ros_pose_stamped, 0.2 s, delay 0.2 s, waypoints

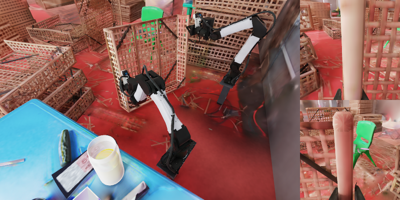R 435 -395 305, 94 -33 -4, -33 -94 0, 17. L 596 205 78, 95 -33 2, -33 -95 1, 18. Camera -121 790 738, 45 -57 -69, -78 -62 0
right_pose: {position: {x: 0.4346, y: -0.3950, z: 0.3050}, orientation: {x: 0.711, y: -0.122, z: 0.683, w: 0.117}}
right_gripper: {position: 0.0169}
left_pose: {position: {x: 0.5956, y: 0.2047, z: 0.0780}, orientation: {x: 0.692, y: -0.113, z: 0.703, w: 0.121}}
left_gripper: {position: 0.0175}

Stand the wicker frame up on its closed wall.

right_pose: {position: {x: 0.3711, y: -0.3732, z: 0.2900}, orientation: {x: 0.730, y: -0.100, z: 0.664, w: 0.126}}
right_gripper: {position: 0.0000}
left_pose: {position: {x: 0.5504, y: 0.2228, z: 0.0512}, orientation: {x: 0.708, y: -0.108, z: 0.689, w: 0.112}}
left_gripper: {position: 0.0000}
